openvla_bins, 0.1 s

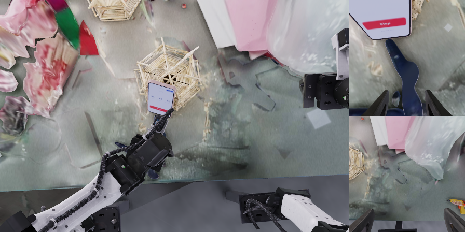R 321 -72 651, -2 -30 95, 100 -8 -1, 94. L -58 81 898, 20 -26 94, 91 40 -8, 49. Camera 948, 0 -21 -98

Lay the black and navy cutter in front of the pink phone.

128 128 128 128 128 128 254 128 129 118 128 128 128 135
